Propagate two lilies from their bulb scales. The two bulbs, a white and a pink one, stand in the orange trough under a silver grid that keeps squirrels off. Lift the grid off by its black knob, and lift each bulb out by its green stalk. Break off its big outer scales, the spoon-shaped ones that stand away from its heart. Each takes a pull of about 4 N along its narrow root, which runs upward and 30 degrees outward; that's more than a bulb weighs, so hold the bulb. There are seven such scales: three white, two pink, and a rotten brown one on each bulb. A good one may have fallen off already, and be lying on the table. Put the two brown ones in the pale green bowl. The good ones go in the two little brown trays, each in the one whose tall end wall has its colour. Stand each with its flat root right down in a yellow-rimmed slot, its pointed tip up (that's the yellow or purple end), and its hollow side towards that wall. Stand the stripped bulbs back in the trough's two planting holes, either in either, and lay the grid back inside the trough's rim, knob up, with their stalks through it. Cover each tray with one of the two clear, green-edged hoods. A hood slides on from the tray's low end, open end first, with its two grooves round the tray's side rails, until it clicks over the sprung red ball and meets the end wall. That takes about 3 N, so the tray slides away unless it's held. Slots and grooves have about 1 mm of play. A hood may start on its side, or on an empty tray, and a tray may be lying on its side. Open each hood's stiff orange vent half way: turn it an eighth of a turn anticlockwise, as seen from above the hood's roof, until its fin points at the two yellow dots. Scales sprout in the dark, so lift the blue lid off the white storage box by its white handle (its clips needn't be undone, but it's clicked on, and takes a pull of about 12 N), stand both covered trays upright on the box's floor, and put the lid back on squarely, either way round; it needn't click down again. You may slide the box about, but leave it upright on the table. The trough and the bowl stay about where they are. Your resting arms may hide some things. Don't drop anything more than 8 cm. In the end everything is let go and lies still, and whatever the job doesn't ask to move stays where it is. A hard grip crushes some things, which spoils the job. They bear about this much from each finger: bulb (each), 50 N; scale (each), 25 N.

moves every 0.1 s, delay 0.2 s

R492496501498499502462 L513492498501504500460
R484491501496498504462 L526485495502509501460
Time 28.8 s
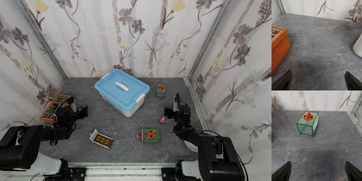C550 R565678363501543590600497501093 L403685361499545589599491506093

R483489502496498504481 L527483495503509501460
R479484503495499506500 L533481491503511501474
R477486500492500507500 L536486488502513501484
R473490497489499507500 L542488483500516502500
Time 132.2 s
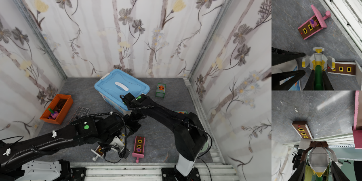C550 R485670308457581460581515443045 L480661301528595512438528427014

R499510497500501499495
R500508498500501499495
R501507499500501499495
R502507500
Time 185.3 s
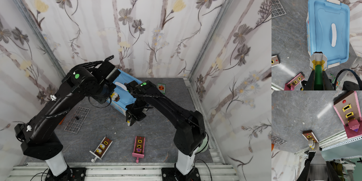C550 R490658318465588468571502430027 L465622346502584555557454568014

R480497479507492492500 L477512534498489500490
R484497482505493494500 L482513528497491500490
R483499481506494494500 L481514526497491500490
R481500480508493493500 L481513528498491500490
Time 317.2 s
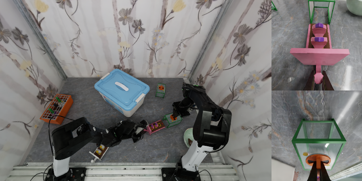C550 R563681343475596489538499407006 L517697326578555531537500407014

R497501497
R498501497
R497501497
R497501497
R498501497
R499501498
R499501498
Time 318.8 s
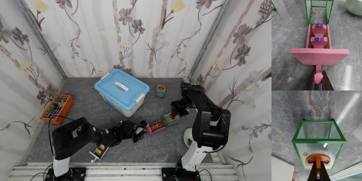C550 R562681343476596489539499408006 L517697326578555531537500407014

R500502498
R500502498
R500502499
R500502499
R500502499
R500502499
R500502499
R500502499
R500502499
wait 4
R499502501
R498502502
R498502501
R497502501500499500494
R497502501
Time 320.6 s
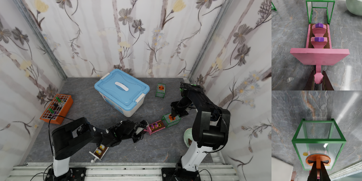C550 R561681342475596488540498408006 L517697326578555531537500407014

R496502501
R496502501500499500494
R496502500
R495502500500498500494
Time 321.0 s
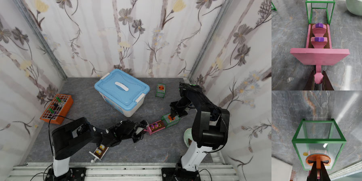C550 R560681342476596487541498409006 L517697326578555530537500407014

R494502500
R494501500
R494501500
R495502500
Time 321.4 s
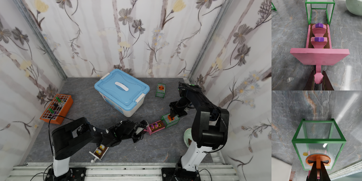C550 R559681342476596487542498409006 L517697326578555530537500407014

R495502500
R495502500
R496502500
R496502500
R496502500
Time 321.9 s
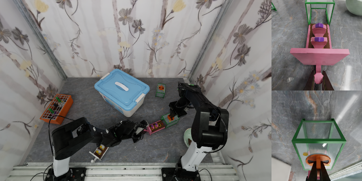C550 R559681342477596487543498410006 L517697326578555530537500407014

R496502500
R496502500
R497502500
R497502500
R496502500
R496502500
R497502500
R494501499
R492500497
R489500496499501501494
R486501494498503501494
R486500493498504501494
R489499494499505501494
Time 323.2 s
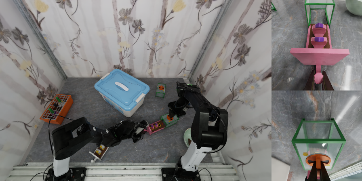C550 R557681341478597486544497410006 L517697326578555530536500407014

R488498494500505500494
R486498493500504500494
R482498492500503501494
R481498491500503501494
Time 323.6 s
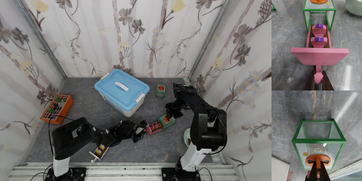C550 R553682339477596486543497410006 L517697326578554530536500407014

R480498491500504502494
R479498492500504502494
R480497493500504502494
R480497493499504502494
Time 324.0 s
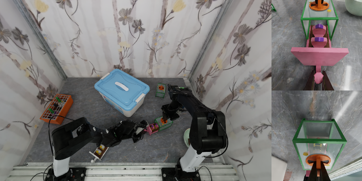C550 R546682336478596485543496410006 L517697326578554530536500407014

R480497493499504502494
R479497492500504503494
R481497493500504503494
R483497494500504504494
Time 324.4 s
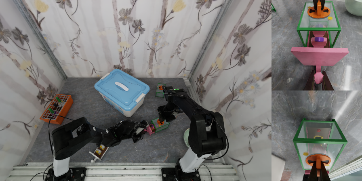C550 R540682334479597485543496410006 L517697326578554530536500407014

R490497498500504503494
R490497498499504504494
R488497496499503504494
R486496496499502504494
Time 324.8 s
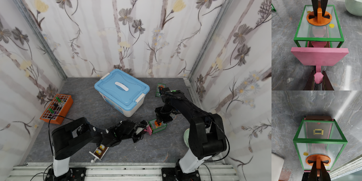C550 R537682332479597486542496409006 L517697326578554530536500407014

R485496495499502504494
R488496496500503504495
R487496496499503505494
R487496496499503505494
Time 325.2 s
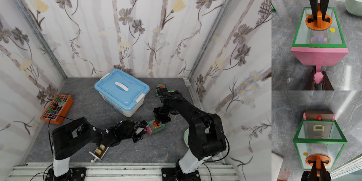C550 R535682331479597485543496410006 L517697326578554530536500407014

R487496496499502505494
R487496496499502505494
R487496496499502505494
R487497496499501505494
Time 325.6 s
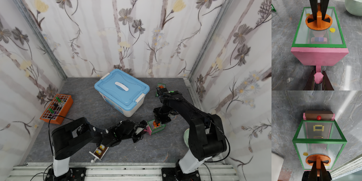C550 R534682331479597486541496409006 L517697326579554530536500407014

R488497496499501506494
R488497496499501506495
R488497496499501506494
R488497496498501506494
R488497496498501506494
R488497497498501506494
R488497496498501506494
R488497496498501506494
R488497497498501506494
R491497497499497504494
R493498497499493503494
R496499498500489502494
R499500498500486500494
R499500498500480500494
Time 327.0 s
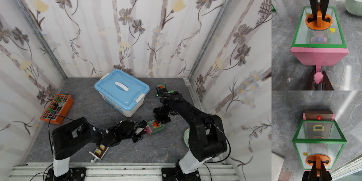C550 R534682331479597486542496409006 L517697326579554530536500407014

R499500498499476500494
R499500498498472500494
R499500498498471501494
R499500498498470501494
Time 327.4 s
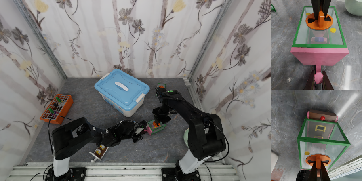C550 R534682331483597484557497418006 L517697326579554530536500407014

R499500498498470501494
R499500498498470501494
R499500498498470501494
R499500498498470501494
